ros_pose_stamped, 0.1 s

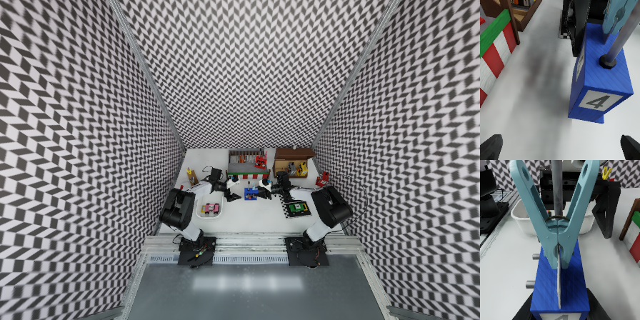R 266 -33 116, -2 96 -28, 100 1 -2, 34. L 287 81 101, 7 -86 -51, -98 -15 11, 104. Camera -112 59 896, 63 1 -77, 0 -100 -1
right_pose: {position: {x: 0.2655, y: -0.0327, z: 0.1159}, orientation: {x: -0.569, y: -0.564, z: -0.414, w: 0.432}}
right_gripper: {position: 0.0339}
left_pose: {position: {x: 0.2867, y: 0.0810, z: 0.1009}, orientation: {x: 0.675, y: -0.545, z: 0.344, w: 0.359}}
left_gripper: {position: 0.1041}

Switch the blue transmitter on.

right_gripper: {position: 0.0000}
left_pose: {position: {x: 0.2858, y: 0.0777, z: 0.0998}, orientation: {x: 0.675, y: -0.544, z: 0.343, w: 0.362}}
left_gripper: {position: 0.1046}
